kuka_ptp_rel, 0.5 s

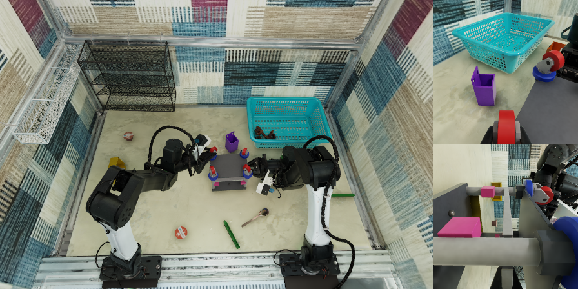R joints 6 129 46 79 -86 -93, 342 -97 82, -4 100 0, 2 0 100, 6. L joints -25 101 45 37 32 10, 383 28 138, 50 -82 -29, -85 -52 1, 19. Camera -168 33 982, 57 -3 -82, -2 -100 1

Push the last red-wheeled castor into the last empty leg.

R: PTP_REL {A1 -0.20, A2 -0.28, A3 -0.30, A4 0.04, A5 0.70, A6 0.00}
R: GRIP(0.0)
L: PTP_REL {A1 -0.11, A2 0.70, A3 0.89, A4 -2.18, A5 0.19, A6 0.37}
L: GRIP(0.0)
